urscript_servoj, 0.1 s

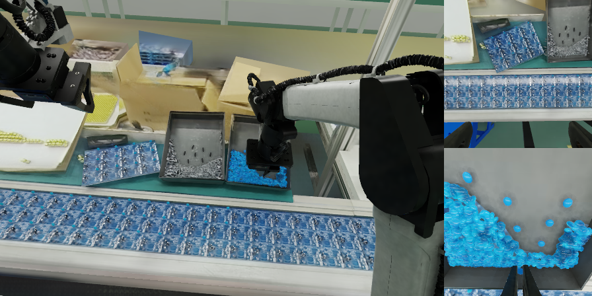R joints 21 115 86 -49 3 19, 401 -86 52, 22 3 -98, 2 -100 -2, 6. L joints 13 77 98 -85 6 12, 271 273 301, 46 0 -89, -1 -100 0, 94. Camera -65 0 527, 75 3 -66, 7 -100 4
servoj([0.3635, 2.0038, 1.4964, -0.8474, 0.0491, 0.3382]) # right
rq_move(239) # right
servoj([0.2250, 1.3361, 1.7056, -1.4751, 0.1078, 0.2083]) # left
rq_move(0) # left

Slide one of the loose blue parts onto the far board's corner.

servoj([0.4484, 1.8583, 1.3760, -0.8406, 0.0706, 0.4345]) # right
rq_move(253) # right
